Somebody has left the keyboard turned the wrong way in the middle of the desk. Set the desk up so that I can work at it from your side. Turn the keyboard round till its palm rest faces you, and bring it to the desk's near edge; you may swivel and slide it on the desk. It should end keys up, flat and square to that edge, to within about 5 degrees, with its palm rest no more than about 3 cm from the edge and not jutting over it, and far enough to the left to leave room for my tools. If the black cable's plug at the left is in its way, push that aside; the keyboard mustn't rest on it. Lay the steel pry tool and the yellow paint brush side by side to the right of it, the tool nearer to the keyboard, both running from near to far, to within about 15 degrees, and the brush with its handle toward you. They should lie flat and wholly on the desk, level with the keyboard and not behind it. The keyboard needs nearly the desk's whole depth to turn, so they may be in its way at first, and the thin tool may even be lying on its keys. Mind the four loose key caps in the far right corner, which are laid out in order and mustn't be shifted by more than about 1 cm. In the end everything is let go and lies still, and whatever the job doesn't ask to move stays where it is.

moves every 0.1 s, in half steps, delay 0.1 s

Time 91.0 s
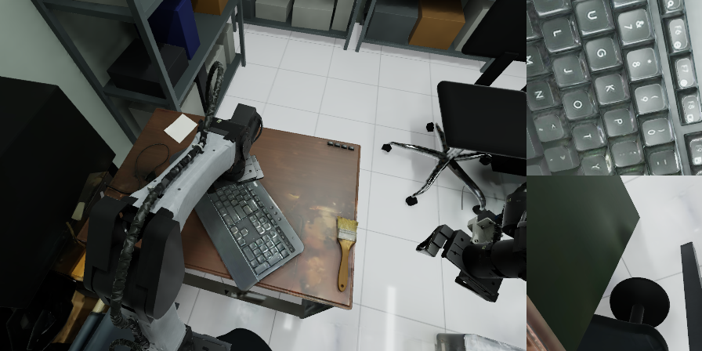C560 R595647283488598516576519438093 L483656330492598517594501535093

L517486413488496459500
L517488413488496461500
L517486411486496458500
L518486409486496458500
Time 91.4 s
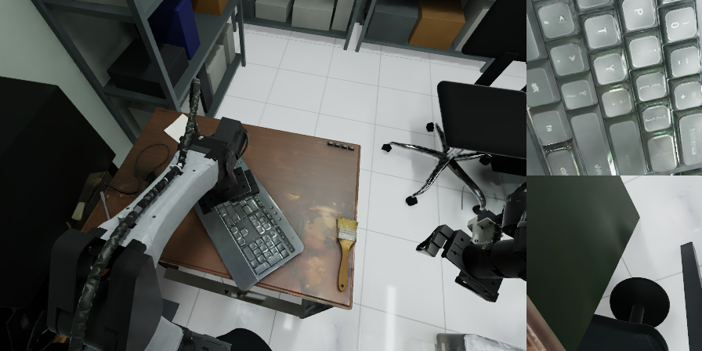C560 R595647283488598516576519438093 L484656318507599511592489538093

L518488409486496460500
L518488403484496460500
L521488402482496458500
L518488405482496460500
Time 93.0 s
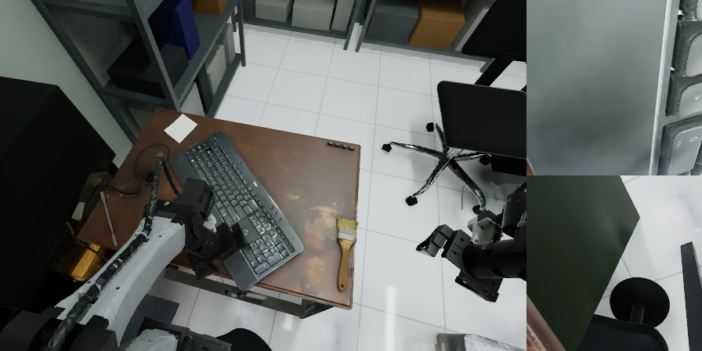C560 R595647283488598516576519438093 L486667288542590493581466548093

L514516498501500490500
L517516496499502490500
L515512494499502490500
L515506494501502490500
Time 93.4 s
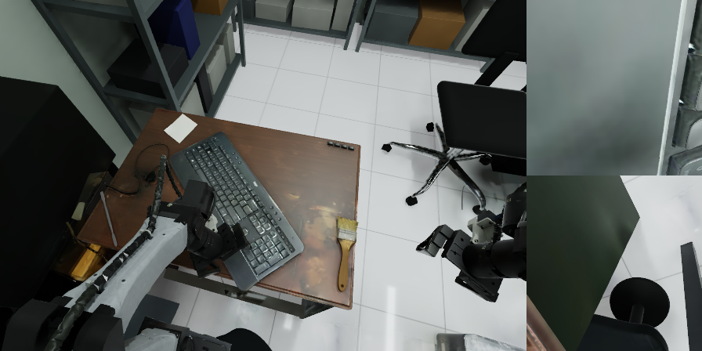C560 R595647283488598516576519438093 L487670289542590494581465548093

L515502492501502490500
L513500489499502492500
L513498489499502492500
L513498487499500492500
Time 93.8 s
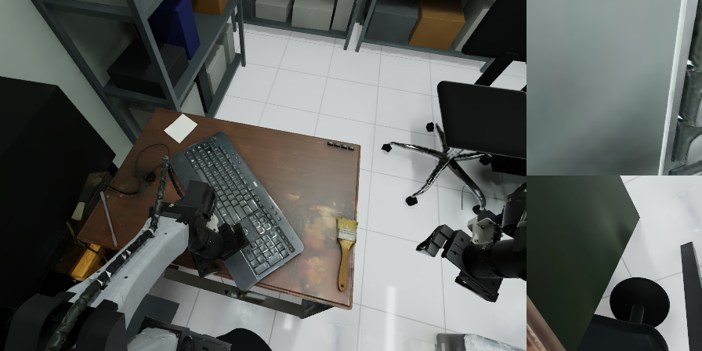C560 R595647283488598516576519438093 L487670289543590494581465547093

L511498487499500492500
L511496489499500492500
L508492497501500494500
L506492501
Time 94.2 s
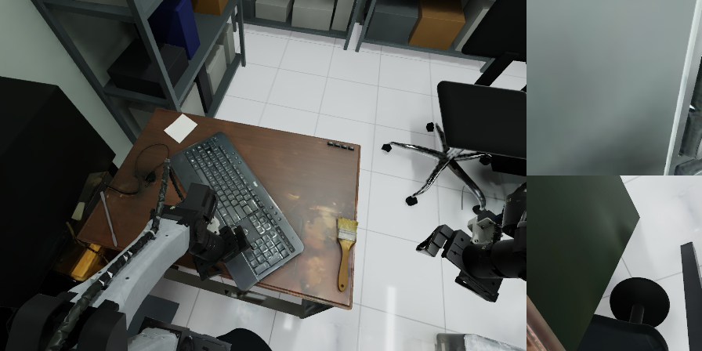C560 R595647283488598516576519438093 L488670287545589493580463548093

L502496500
hold
hold
hold
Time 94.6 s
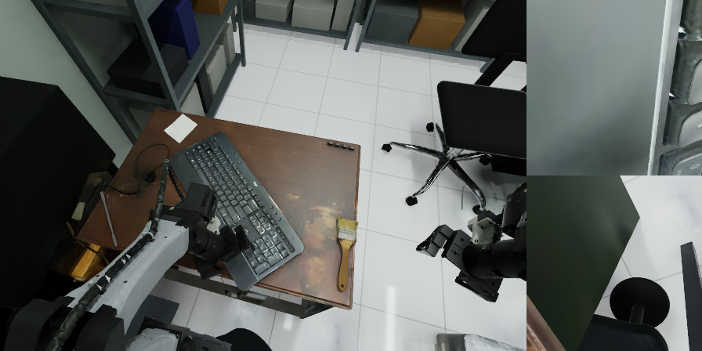C560 R595647283488598516576519438093 L489670288546588494579462548093

hold
L502500500
L508500501
L510498503
L511498507
L509496511
L508496515
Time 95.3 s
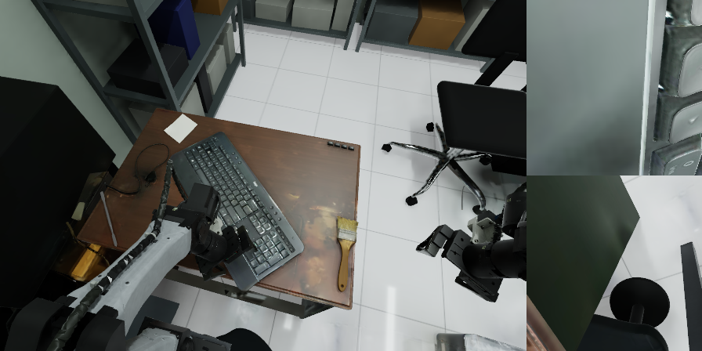C560 R595647283488598516576519438093 L490670287546588493580462547093

L510494519502500498500
L512492523504500496500
L515490528509500495500
L519488530509500493500
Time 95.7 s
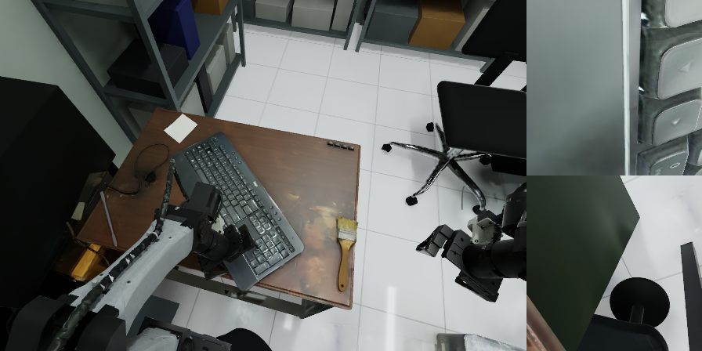C560 R595647283488598516576519438093 L491669288547588494579461547093

L522484537511500491500
L528480541515502488500
L539478546516502486500
L551478554516502486500
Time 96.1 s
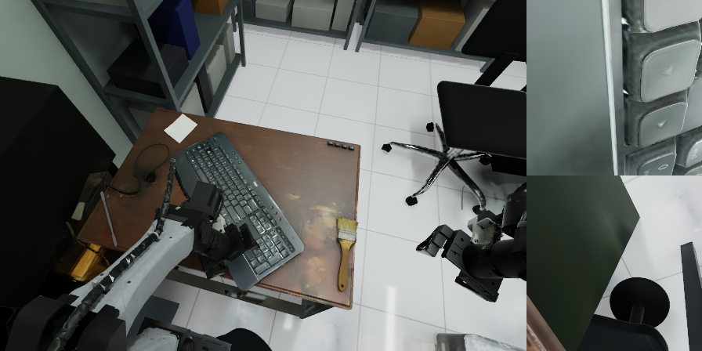C560 R595647283488598516576519438093 L492669288547588494579461548093

L562478559516502486500
L568480562518502484500
L570482564518500484500
L573482566518500482500
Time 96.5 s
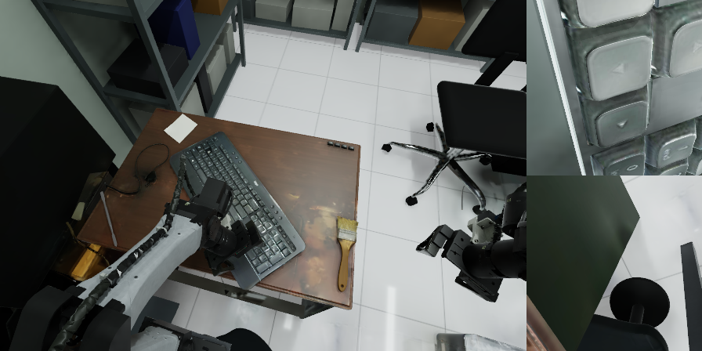C560 R595647283488598516576519438093 L495668290545589493579463548093

L579482571518502480500
L585482573521502476500
L588480578523504474500
L596480581525504471500
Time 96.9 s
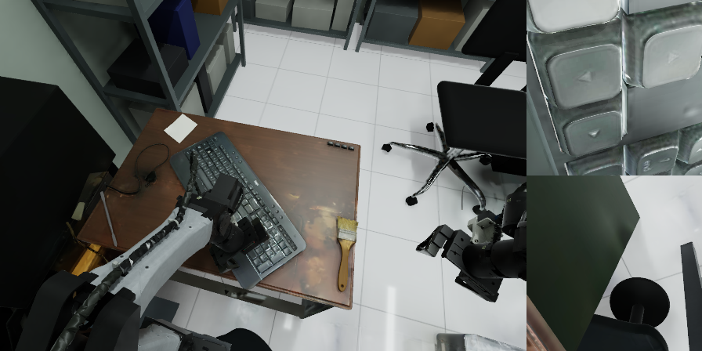C560 R595647283488598516576519438093 L498669291540591491580470552093

L603478587528506467500
L609476592528506463500
L593484572524506466500
L575492550520508468500
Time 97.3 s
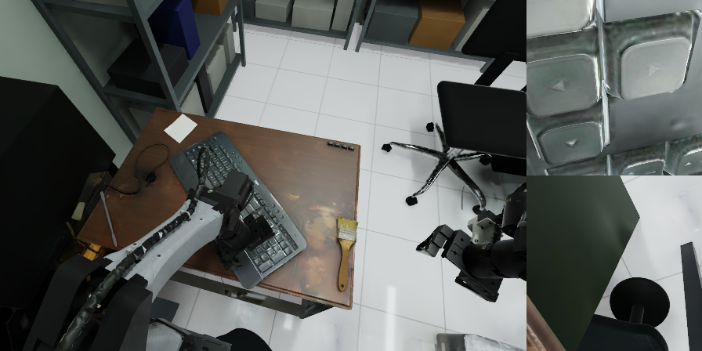C560 R595647283488598516576519438093 L500669293537592488580475554094

L500500500500500500500
L500500500500500500500
hold
L504500504
R472504503504490496500 L500480502
R441508504509478493500 L498460500
R425508504511472491500 L494446497
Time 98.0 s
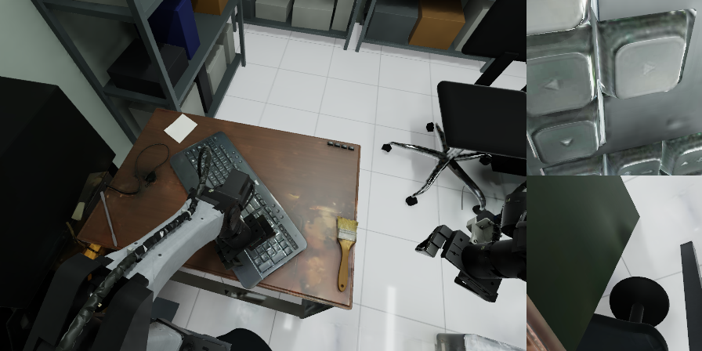C560 R591649282487598515579519441093 L500668292537592488580474554094

R419500509515470490500 L485432506502500500500
R424498514517470488500 L475426511502500504500
R430502513515472488500 L466432513501500506500
R428504512515474488500 L449450527501500510500
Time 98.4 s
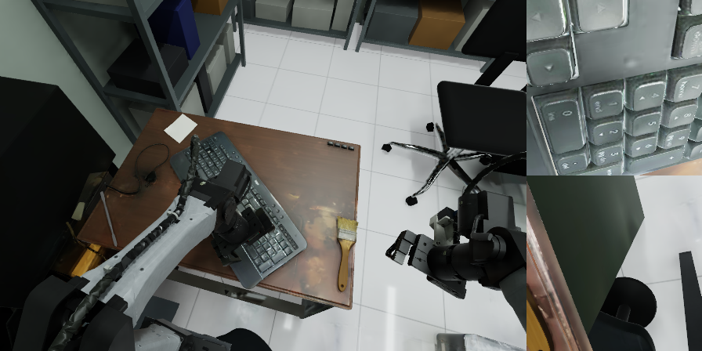C560 R576650283487598518589519459093 L499657295539592491579472554094

R428504514517474488500 L433470539502500516500
R430504515517474488500 L426486550504500519500
R430504517517474488500 L424498556504502523500
R430504519518474486500 L423502558504504523500
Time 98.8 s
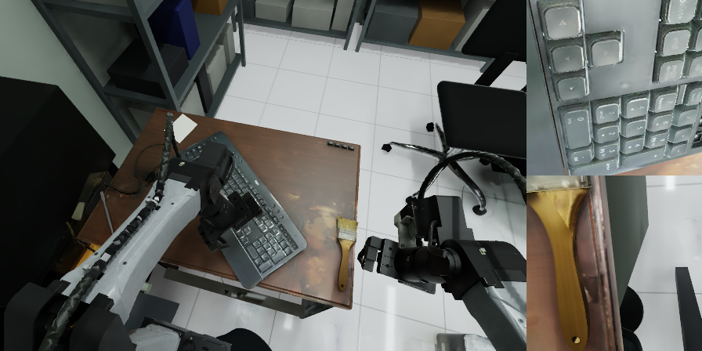C560 R563651283489597521596516476093 L490653302535593495579473555094

R430504519518474486500 L425500558506504523500
R428502518518474486500 L423500562508504523500
R430502519518476486500 L421500562508504523500
R432504519518476486500 L421500562506502521500
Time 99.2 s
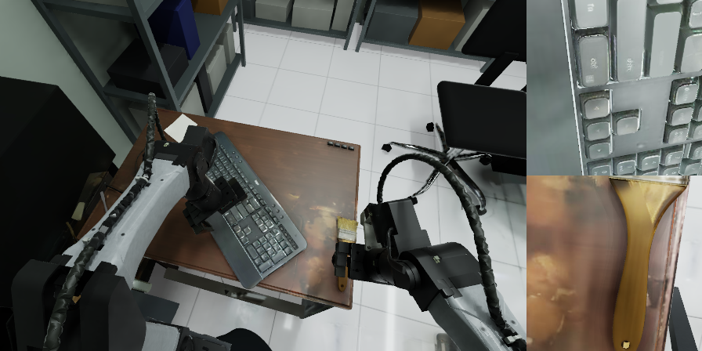C560 R550652284490596525599511495093 L481652312529596499580476555094

R430510519516476486500 L419500564506502523500
R427514520516476484500 L419500564506502523500
R427514520514476483500 L423502560506502523500
R425508524516474486500 L421502562506502523500
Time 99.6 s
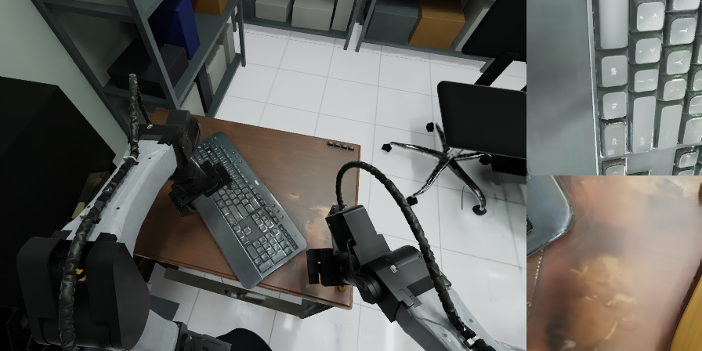C560 R537654284493596528599504512093 L471651322522597505581479555094

R423502528518474486500 L419502562506502523500
R422494534521474488500 L419502562506502523500
R416494533522472486500 L417502562506500523500
R416496531520472484500 L417502564506500523500
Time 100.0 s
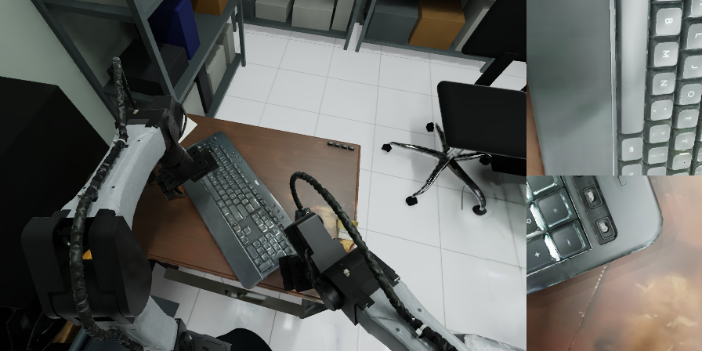C560 R525656285494595531596497527093 L461651332515598509582482555094

R418498530520472484500 L419502564504500521500
R418498530520470484500 L417504564504500523500
R419498528520470484500 L417504562504500523500
R416498529518470484500 L419504558504500523500
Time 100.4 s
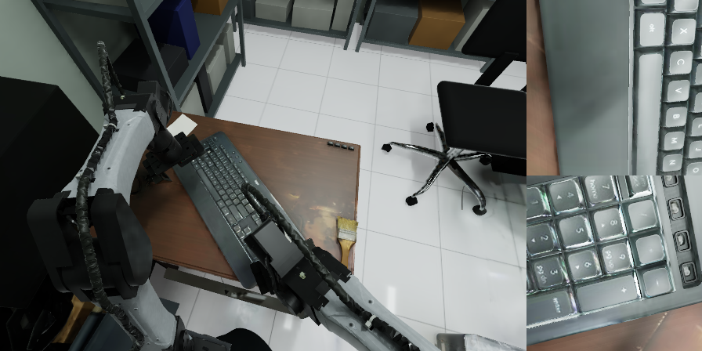C560 R511658287496594535590488542093 L451650342508599514582485555094

R415498527518468484500 L417504560504500523500
R415500525518468482500 L415504561504500523500
R419500524516470482500 L415506559504498523500
R429512521520472482500 L413508559504498523500
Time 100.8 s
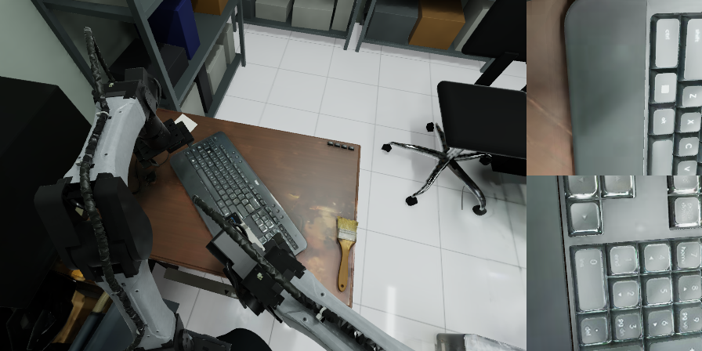C560 R499658289496592539582480553093 L443649351502598519582488555094

R444524518522476482500 L415508557504498523500
R456532515524480484500 L418508556504498521500
R466522518521486490500 L436510537500498518500
R480526520523492494500 L454512517497500514500
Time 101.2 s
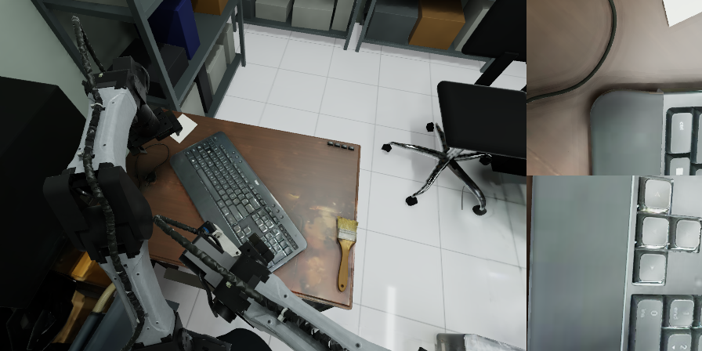C560 R489663289498589546572470562093 L432649362494597524582491556094

R496532520524496499500 L470512503495500512500
R502542516522498498500 L476510499495500510500
R499528514518498498500 L476512499495498508500
R490512519518500502500 L476510501495498508500
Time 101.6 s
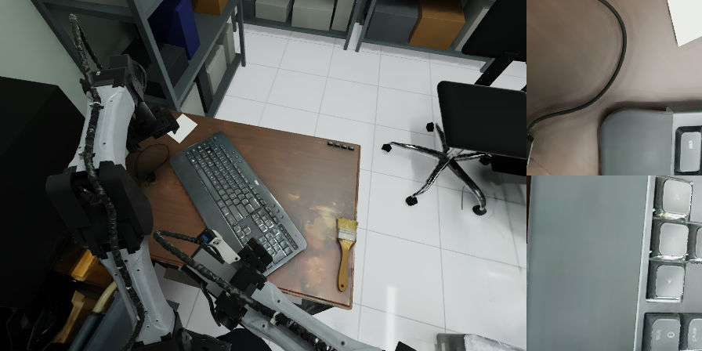C560 R491669290499586551571465561093 L431649362494597523583492556094

R488512519516500502500 L478510502497498508500
R495518512512500499500 L480510502497498508500
R497524508510498499500 L486510501
R497526506508498499500 L492508501
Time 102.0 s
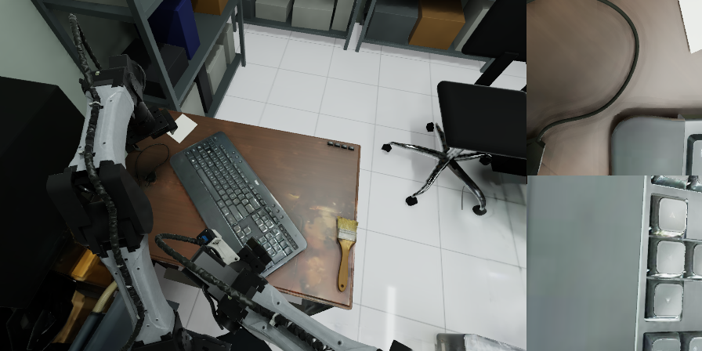C560 R490669291497583555572464559093 L429650362490597521582496556094

R497526506506498497500 L496504502
R495526508506498497500
R495520506506500497500 L500498504
R497516506506500497500 L500498504
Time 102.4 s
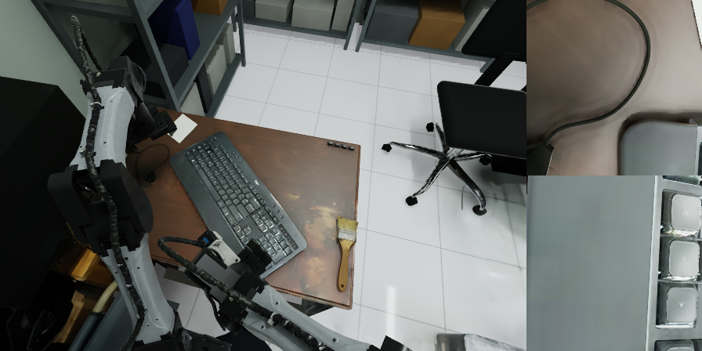C560 R490672291497583555572463559093 L429651362490597521582497557094

R498510504506500497500 L502498502
R500510504
R500510502
R500510502
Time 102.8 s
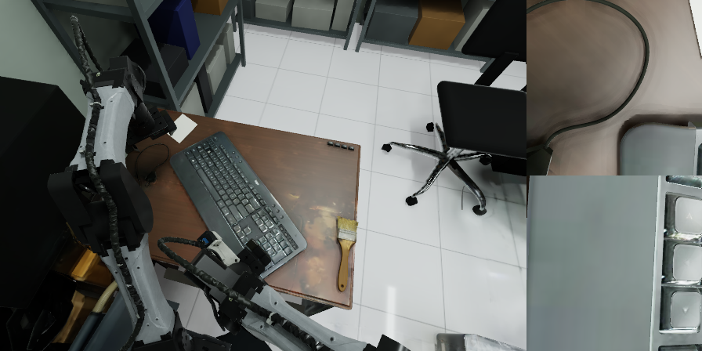C560 R489672292497583556572463559093 L428651362489597521582497557094

R500510502
R502510500
R504510500
R506510497
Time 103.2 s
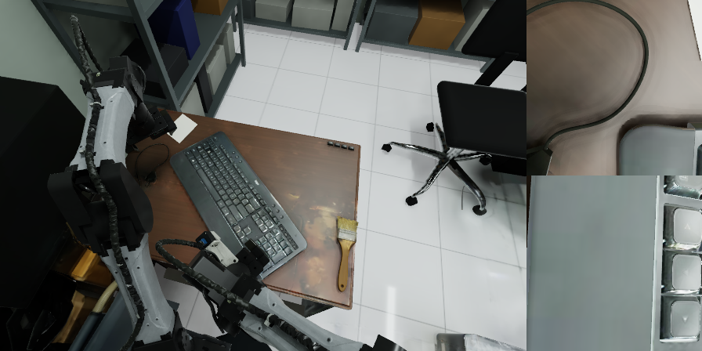C560 R489672292497581559572461557093 L428651362489597521582497557094

R506510497
R506510497
R506510497
R506510497
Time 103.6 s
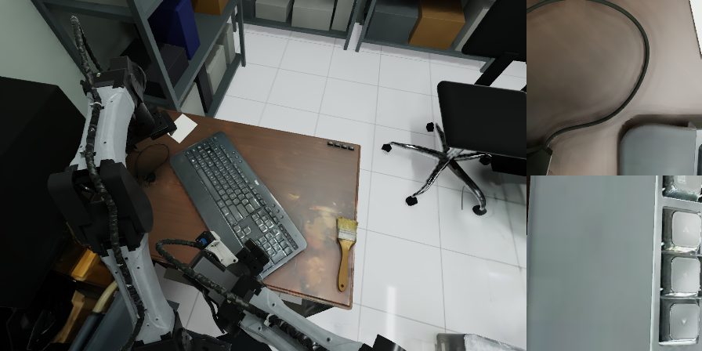C560 R489672292497581559572461557093 L428651362489597521582497557094

R507510495 L500496500
R506510497 L500496500
R504504502 L500496500
R501496508 L502496500
R501496508
R503496508 L500496500
R509498509
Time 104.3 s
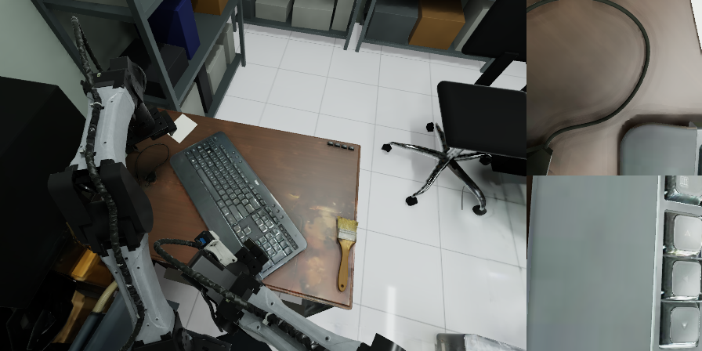C560 R488672293497581559571460558093 L428651362489597521582497557094

R513498511
R517498514
R523498512496500500500
R531498513
